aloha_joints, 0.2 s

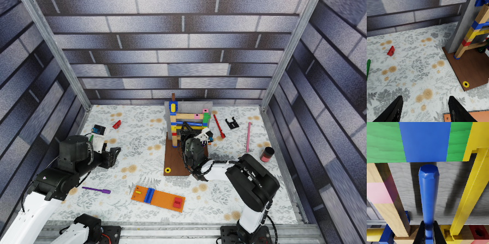R joints 42 100 45 57 33 89, 414 -61 209, 99 15 1, 1 1 -100, 11. L joints -17 46 55 -43 1 1, 258 226 262, 79 -25 -57, -30 -95 0, 60. Camera -122 -53 875, 64 0 -77, 0 -100 0
[-0.289, 0.796, 0.954, -0.753, 0.010, 0.013, 0.64, 0.726, 1.746, 0.785, 0.989, 0.574, 1.558, 0.12]

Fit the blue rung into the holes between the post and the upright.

[-0.289, 0.796, 0.954, -0.753, 0.010, 0.013, 0.65, 0.748, 1.754, 0.817, 0.964, 0.551, 1.551, 0.00]
